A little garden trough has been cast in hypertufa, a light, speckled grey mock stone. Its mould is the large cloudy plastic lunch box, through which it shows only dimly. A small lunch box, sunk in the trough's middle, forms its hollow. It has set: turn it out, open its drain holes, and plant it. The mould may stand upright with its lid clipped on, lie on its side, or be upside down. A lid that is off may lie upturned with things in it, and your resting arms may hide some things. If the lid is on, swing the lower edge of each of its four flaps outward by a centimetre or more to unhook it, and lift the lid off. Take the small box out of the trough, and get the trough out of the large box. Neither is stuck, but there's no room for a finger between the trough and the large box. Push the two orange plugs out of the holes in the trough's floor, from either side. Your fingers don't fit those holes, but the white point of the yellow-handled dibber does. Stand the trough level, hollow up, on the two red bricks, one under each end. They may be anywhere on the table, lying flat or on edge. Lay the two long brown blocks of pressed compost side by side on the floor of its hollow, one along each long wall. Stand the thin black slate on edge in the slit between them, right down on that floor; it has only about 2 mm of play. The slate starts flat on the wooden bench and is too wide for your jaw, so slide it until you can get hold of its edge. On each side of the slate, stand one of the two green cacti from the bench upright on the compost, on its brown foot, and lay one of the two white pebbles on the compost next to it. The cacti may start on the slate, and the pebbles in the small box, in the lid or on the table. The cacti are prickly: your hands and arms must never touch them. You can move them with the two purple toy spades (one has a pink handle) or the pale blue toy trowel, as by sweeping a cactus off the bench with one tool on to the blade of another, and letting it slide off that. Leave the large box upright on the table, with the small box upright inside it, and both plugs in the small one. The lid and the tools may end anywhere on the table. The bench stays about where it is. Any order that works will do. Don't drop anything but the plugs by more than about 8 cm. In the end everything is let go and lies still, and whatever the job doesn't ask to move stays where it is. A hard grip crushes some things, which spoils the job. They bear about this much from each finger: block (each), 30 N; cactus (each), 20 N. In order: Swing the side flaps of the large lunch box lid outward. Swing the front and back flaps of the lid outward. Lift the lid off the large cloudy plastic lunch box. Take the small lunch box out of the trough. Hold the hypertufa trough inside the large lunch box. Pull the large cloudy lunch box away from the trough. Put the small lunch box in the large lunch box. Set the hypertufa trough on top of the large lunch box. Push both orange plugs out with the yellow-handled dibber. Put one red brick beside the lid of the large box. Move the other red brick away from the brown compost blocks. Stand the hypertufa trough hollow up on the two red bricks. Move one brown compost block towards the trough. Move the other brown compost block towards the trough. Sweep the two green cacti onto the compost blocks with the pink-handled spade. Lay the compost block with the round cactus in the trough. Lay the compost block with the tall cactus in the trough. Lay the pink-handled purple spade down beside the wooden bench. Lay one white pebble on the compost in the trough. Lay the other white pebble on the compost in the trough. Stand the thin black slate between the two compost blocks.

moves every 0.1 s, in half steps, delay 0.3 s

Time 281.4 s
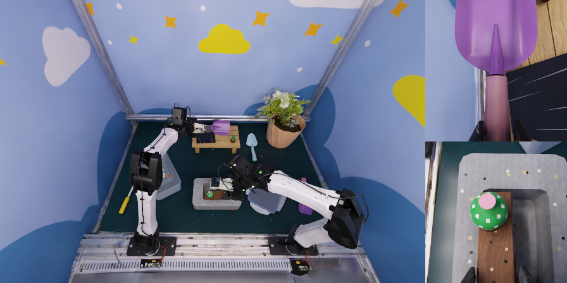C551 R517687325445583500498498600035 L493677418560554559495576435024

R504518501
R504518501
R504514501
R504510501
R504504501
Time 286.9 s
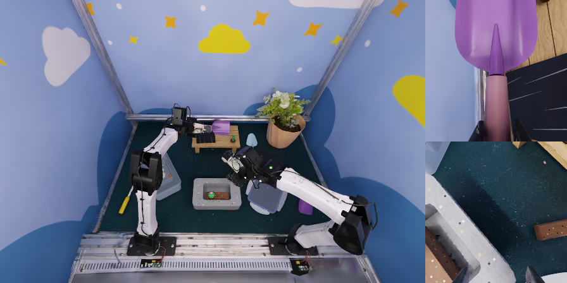C551 R528677348460581543570496572047 L493677418560554559495576435024

R529514566511566502500
R528508567514566505500
R525506567514566505500
R523508566514564505505
R525512564516564504505
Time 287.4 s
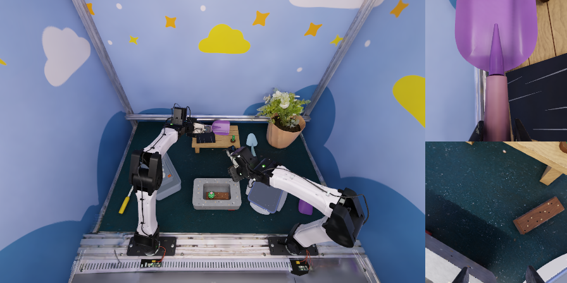C551 R533684357479581555591495542047 L493677418560554559495576435024

R526516560516566504500
R529518557516566504500
R529518554516566504500
R531520551517566502500
R533524547516566501500
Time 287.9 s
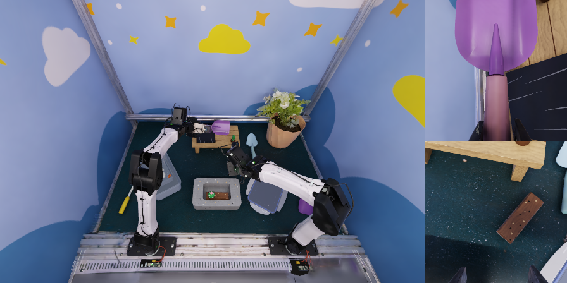C551 R535688365496580560599496513051 L493677418560554559495576435024

R535528544514566500500
R537530540513564498500
R538526533513560495500
R536520523511550494500
R533518515511538494500
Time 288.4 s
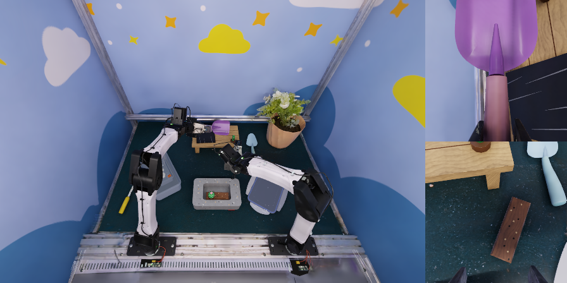C551 R537694373514578561598500479051 L493677418560554559495576435024

R530516512510530493500
R527516512508524491500
R524516512510522490500
R524518512508520488500
R523516511508518488500
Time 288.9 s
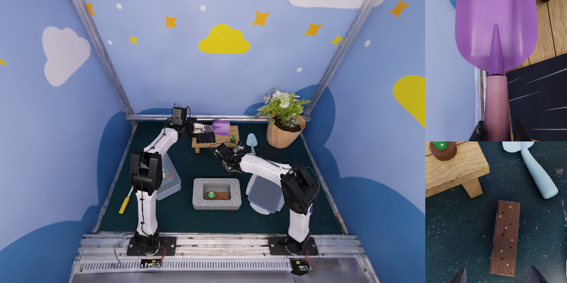C551 R539699375524577559592502460051 L493677418560554559495576435024

R523512511508516488500
R523506508508514488500
R521502506508510488500
R520498508508510488500
R520500508508508488500
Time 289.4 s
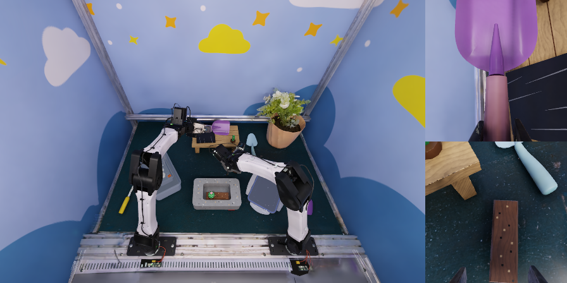C551 R539702376528577557589502454051 L493677418560554559495576435024

R520500508508508488500
R517500505505506489500
R514500502504504493500
R509498503503502494500
R504496501
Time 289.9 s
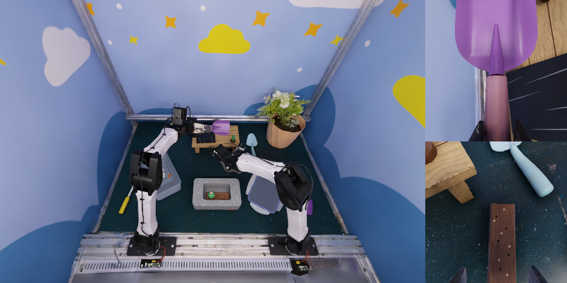C551 R540702377531575558588501452051 L493677418560554559495576435024

hold
hold
hold
hold
R499516499
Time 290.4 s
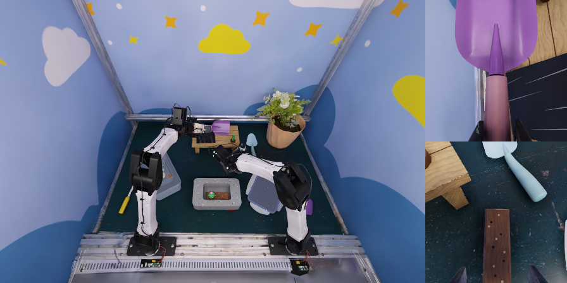C551 R542702377534573559587499451051 L493677418560554559495576435024

R500528500
R500538500
R501544499
R501542499
R500534500
R499530499
R501530499
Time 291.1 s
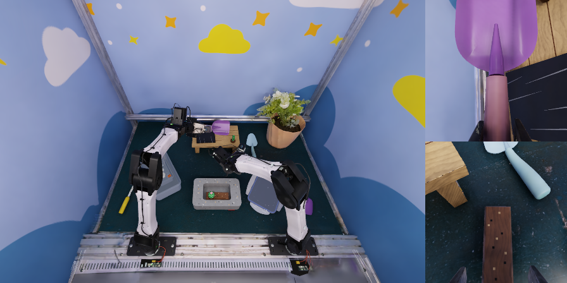C551 R542706377534573559587499451051 L493677418560554559495576435024

R503532497
R503528497
R501522496
R501516496
R501514496
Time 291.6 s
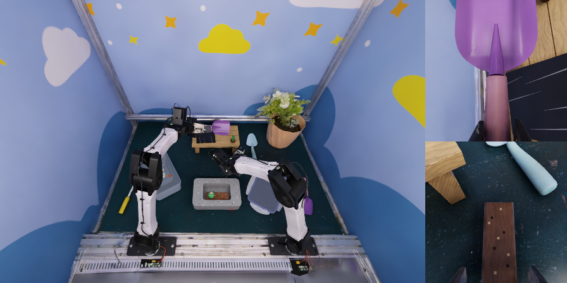C551 R541709378534573559587500451051 L493677418560554559495576435024

R503514494
R503514494497500500495
R503512494497500500495
R500510497499500501492
R499506499499500501492
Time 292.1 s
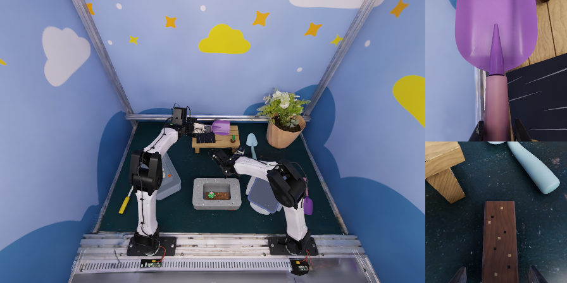C551 R542710377534573559587500451050 L493677418560554559495576435024

R499504499499500501492
R497502500499500501492
R497500500499500501492
R497500500499500501493
R497500500499500501495
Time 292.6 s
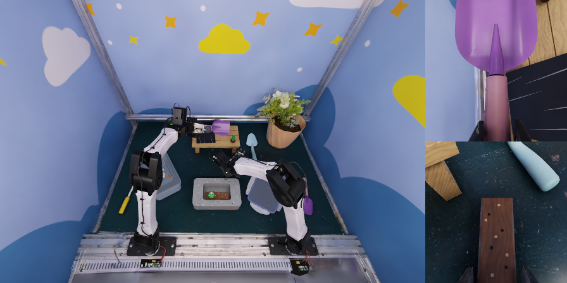C551 R542711377534573559587499451036 L493677418560554559495576435024

R499500501499500501495
R499500501499500501495
R499500501499500501506
hold
hold
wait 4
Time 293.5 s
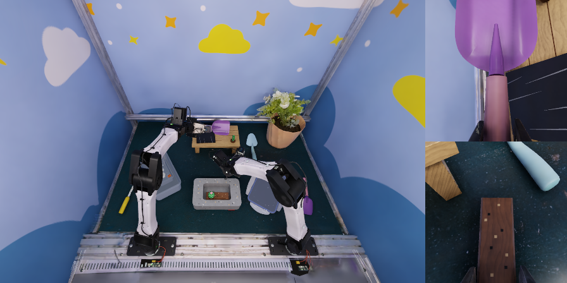C551 R542711377534574558587499451034 L493677418560554559495576435024

R497472500 L495508528
R497446500 L490516557
R499440499 L491520565
R497434500506488500500 L517542557
R496432499507478498500 L546562538487502502490
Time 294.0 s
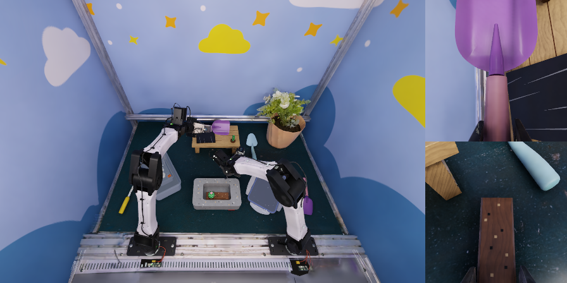C551 R541710377533575557587499451034 L493674421560553560495577437024

R494434500508478500500 L550558525487502502490
R492436503511470500500 L564550511489500500490
R489446503511466500500 L568544498489500500490
R490454502510466498500 L559540501492498500490
R485454505513462501500 L543554507492496500490
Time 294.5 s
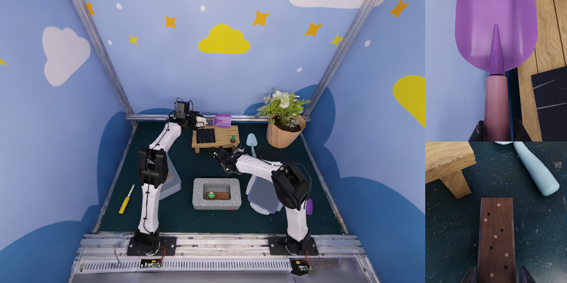C551 R540704377528576559591498459034 L498675429561552560494579439024

R483452506514462502500 L523568511490494502490
R485452505514464502500 L513574515492494500490
R483452509516474504500 L508570515492494500490
R482458510516468504500 L507566513492496500490
R482466508514460505500 L507560510492498500490
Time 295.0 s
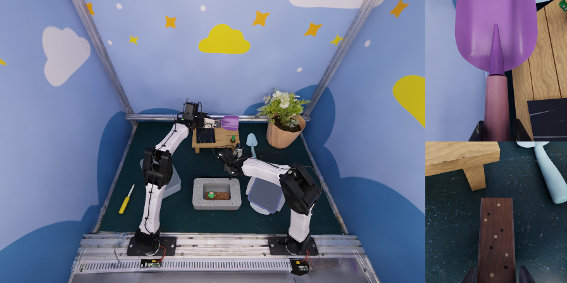C551 R539704375516577562598496479034 L506675427561552560494578438024

R486468512514464505500 L509556508493498502490
R484460523516474507500 L507556507492498500490
R480454530517482508500 L507556507490498502490
R483456530517486508500 L507554504490498502490
R485458525516490507500 L506536503493498502490
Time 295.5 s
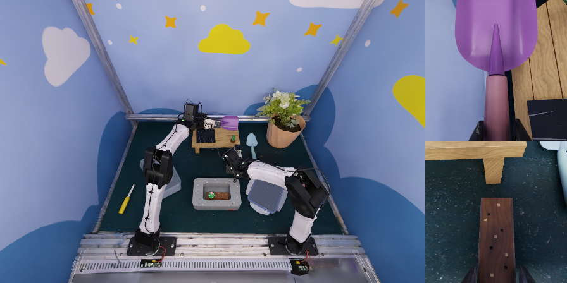C551 R538705375505577563600497496034 L506677428561551560495579438024

R486458520514494505500 L503510500
R488460516514496505500 L500490500
R488460516514496505500 L499488501
R488460516514496505500 L499488501
R488460516514498505500 L499488501
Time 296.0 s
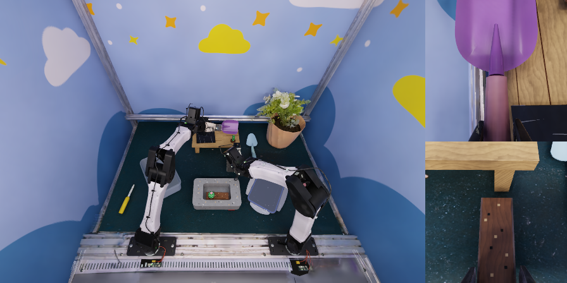C551 R537704377501577564600498501034 L507685429560555558495575434024

R489462514514498505500 L499488501
R492464512513500504500 L499488501
R495470509510500504500 L500488500
R497480506507502501500 L499488501
R500492503 L499488501
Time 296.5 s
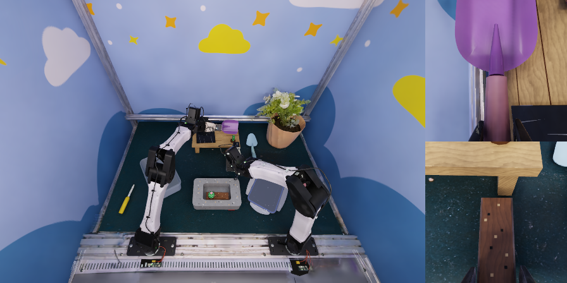C551 R536702379499575566600499503034 L507685429560555558495575434024

L499488501
R503502500 L500488500
L500490500
R501504499 L500490500
R500504497 L500490500
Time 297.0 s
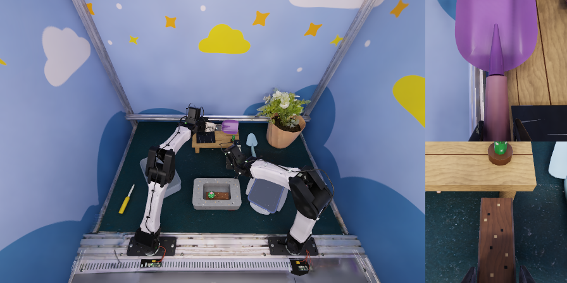C551 R536699380499572569600500502034 L507685429560555558495575434024

R500504497 L500490500
R500504497 L500490500
R500504497 L500490500
R500504497 L500490500
R500504497 L500490500
R500504497 L499490501
R500504497 L499492501
R500504497 L500494500
R501504499
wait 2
